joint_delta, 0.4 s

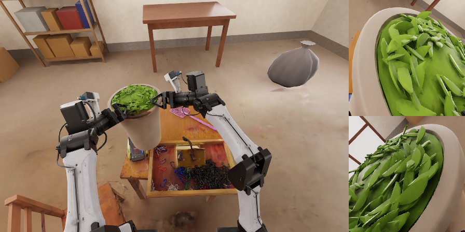R joints 24 118 129 -34 -46 19, 451 110 388, 27 92 -27, 72 -38 -58, 92. L joints 21 77 84 -35 38 -21, 393 272 381, 87 -31 -37, -5 -81 58, 95. Camera -48 47 827, 68 -1 -73, -2 -100 -1

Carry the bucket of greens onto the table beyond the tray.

R466523543570442496499 L383651628621598506500
